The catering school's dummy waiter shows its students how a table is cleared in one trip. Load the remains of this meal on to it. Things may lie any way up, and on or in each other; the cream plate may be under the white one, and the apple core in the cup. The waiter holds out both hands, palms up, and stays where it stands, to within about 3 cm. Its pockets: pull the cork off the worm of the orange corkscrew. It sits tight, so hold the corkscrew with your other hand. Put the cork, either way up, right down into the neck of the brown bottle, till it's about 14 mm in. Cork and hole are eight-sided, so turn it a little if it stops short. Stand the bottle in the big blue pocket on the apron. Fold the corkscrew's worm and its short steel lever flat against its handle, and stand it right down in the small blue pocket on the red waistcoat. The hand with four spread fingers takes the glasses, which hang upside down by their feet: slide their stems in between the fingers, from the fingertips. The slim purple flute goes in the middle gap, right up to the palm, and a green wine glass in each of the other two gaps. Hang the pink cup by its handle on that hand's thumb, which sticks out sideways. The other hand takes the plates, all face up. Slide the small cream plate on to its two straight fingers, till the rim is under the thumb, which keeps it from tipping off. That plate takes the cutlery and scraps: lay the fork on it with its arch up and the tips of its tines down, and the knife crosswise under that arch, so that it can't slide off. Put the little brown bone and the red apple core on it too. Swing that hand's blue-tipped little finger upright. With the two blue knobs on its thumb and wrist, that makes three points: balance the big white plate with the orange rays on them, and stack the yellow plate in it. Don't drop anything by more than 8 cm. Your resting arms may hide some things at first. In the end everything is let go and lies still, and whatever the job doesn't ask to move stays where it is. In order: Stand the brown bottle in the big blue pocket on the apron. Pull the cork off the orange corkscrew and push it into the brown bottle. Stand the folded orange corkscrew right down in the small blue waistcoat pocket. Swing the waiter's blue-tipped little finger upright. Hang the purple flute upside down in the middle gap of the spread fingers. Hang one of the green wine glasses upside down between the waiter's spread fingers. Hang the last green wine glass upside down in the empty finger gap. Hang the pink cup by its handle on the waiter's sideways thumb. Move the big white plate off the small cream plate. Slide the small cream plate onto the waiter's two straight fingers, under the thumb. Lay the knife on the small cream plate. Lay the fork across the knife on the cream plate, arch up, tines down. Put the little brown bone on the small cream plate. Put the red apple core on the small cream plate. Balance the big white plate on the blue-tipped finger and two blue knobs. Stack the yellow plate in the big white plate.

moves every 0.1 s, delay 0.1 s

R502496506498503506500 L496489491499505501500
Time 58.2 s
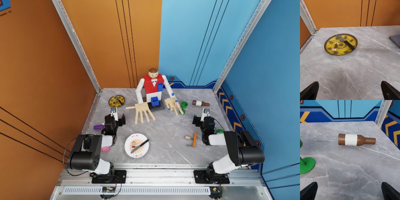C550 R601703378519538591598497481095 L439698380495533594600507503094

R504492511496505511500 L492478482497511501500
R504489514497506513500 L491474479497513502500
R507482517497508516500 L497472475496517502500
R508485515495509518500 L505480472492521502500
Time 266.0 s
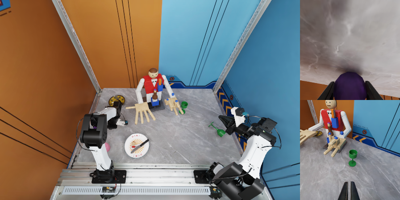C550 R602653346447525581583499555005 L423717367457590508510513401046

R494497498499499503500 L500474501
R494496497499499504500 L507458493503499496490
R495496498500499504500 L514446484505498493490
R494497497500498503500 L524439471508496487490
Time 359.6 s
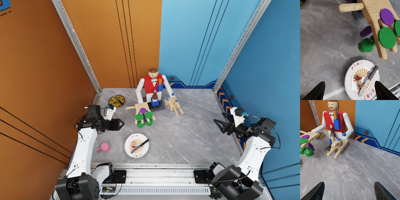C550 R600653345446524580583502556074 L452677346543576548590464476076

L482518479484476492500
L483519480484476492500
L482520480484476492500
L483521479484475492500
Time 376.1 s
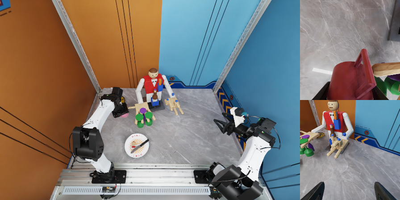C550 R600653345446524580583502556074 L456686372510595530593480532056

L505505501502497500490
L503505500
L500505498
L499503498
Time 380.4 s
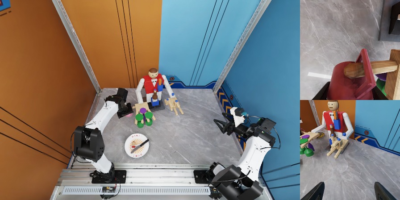C550 R600653345446524580583502556074 L464687373513593534593477528056

L509506504499502497490
L509506504499502497490
L509506504499502497490
L508506504499502497490
L509506504499502497490
L509506504499502497490
L508506504499502497490
L508506504499502497490
L508506504499502497490
L509506504499502497490
L509506504499502497490
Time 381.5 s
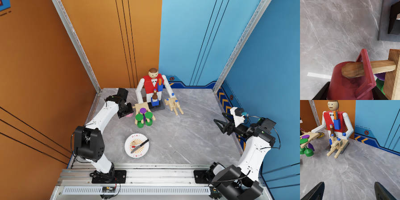C550 R600653345446524580583502556074 L464687374514593534593476528056

L507506503499502498490
L504506502
L503506501
L503506501
L503506501
L503506501
L503506501
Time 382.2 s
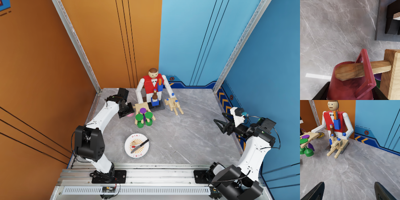C550 R600653345446524580583502556074 L466687374515592535593474527056

L502506500
L501505500
L501505500
L501505500
L500505500
L500505500
L500505500
L500508500
L500511500
L500511500
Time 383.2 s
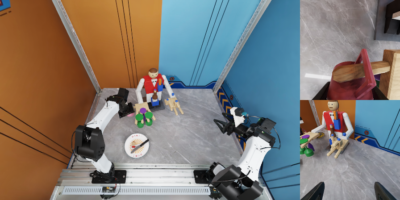C550 R600653345446524580583502556074 L466687374516592535593474527056

L500511500
L500510501
L500509501
L500507500
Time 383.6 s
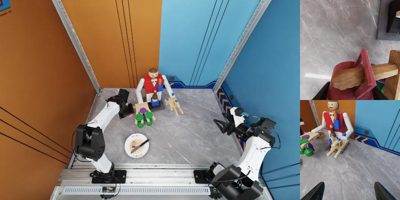C550 R600653345446524580583502556074 L466689374516593534593474527056

L500500500500500500490
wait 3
L500500500500500500516
L500500500500500500516
L500500500500500500515
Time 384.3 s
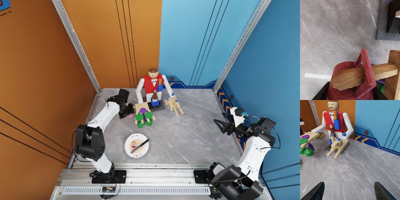C550 R600653345446524580583502556074 L466689374517593534593474527063

hold
hold
hold
L498491496
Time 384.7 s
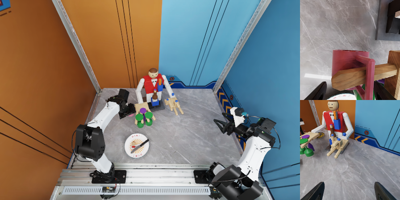C550 R600653345446524580583502556074 L466689374517592534593473527071

L496482492
L493466487
L491450484
L493454487
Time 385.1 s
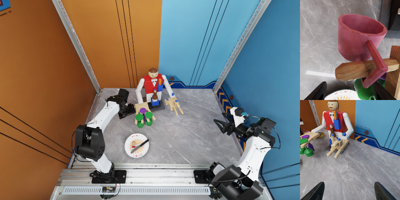C550 R600653345446524580583502556074 L466687372516593532593475527071

L494469489
L494487491
L495495494
L495494497
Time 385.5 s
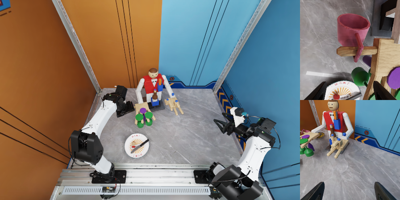C550 R600653345446524580583502556074 L466678370517593534593473526071

L496493499
L496493500
L496493500
L496493500
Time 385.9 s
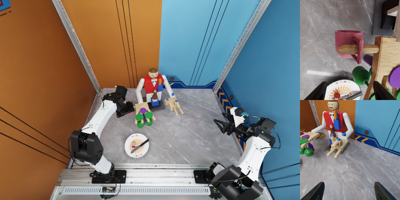C550 R600653345446524580583502556074 L466679369517593533593474526071

L496493500
L496493500
L496493500
L496493500
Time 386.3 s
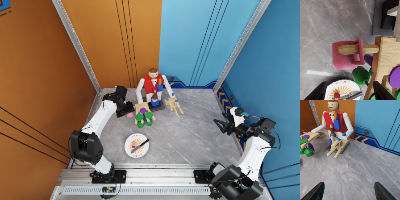C550 R600653345446524580583502556074 L465679369517593533593474526071

L497493501
L498493501
L499494501
L500496500
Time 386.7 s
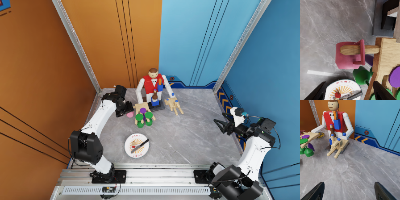C550 R600653345446524580583502556074 L465678370517593533593474527071

L500496500
L500496500
L500496500
L500496500
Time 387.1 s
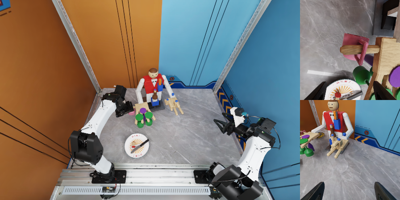C550 R600653345446524580583502556074 L465678369517593533593474527071

L500496500
L500496500
L500496500
L500496500
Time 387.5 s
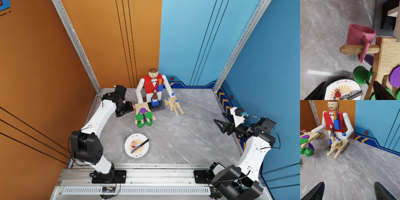C550 R600653345446524580583502556074 L465678369517593533593474527071

L500497501
L500498501
hold
hold
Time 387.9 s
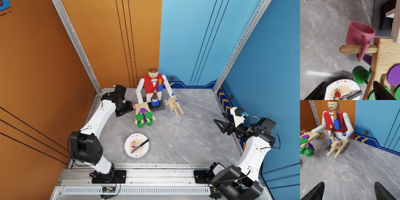C550 R600653345446524580583502556074 L465677370517593534593474526071

hold
hold
hold
hold
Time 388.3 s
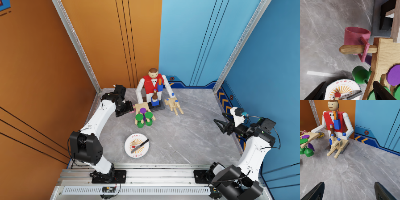C550 R600653345446524580583502556074 L465677370517593534593474526071

hold
hold
hold
hold
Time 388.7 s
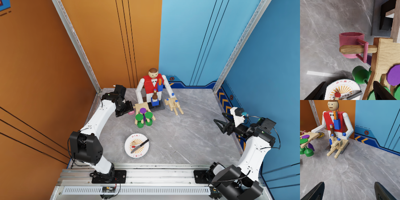C550 R600653345446524580583502556074 L465677370517593534593473526071

hold
hold
hold
hold
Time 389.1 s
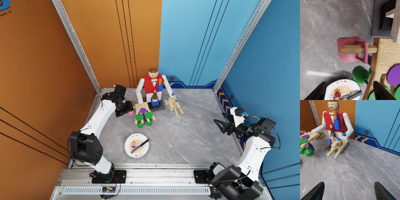C550 R600653345446524580583502556074 L465677370517593534593473526071

hold
hold
hold
hold
